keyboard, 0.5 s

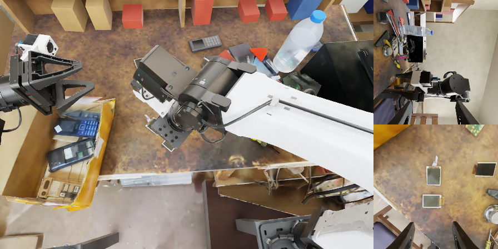R -12 476 185, -22 96 19, 62 -1 78, 50. L -176 353 227, 96 0 28, 0 -100 3, 57. Camera 590, 4 93 37, 100 -4 0

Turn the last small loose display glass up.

R> a1
